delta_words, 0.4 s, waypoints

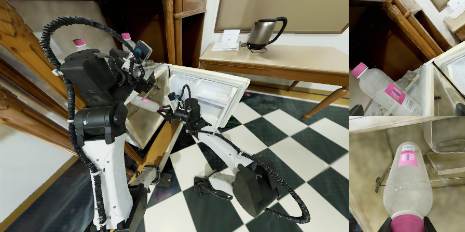R -97 375 381, -91 3 41, 41 15 90, 29. L -130 132 367, 21 -8 97, 74 67 -10, 94. Camera 722, -4 75 66, 100 6 0

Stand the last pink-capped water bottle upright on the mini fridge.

R right 104 up 27 near 20 tipnear 33 cw 6 tipleft 10 close 29 L right 34 down 23 away 9 tipaway 7 cw 16 tipleft 24 open 1
